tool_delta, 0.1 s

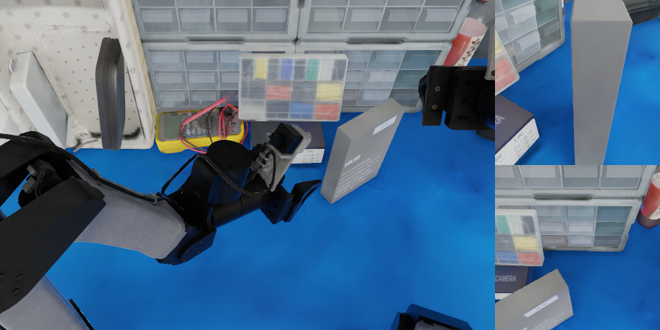R 273 387 402, -1 55 84, 100 1 1, 92. L 90 576 401, 77 30 56, 59 0 -81, 62. Camera 704, 1 81 58, 100 -1 0

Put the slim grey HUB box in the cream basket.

R500500500500500500500 L507504505499501500501
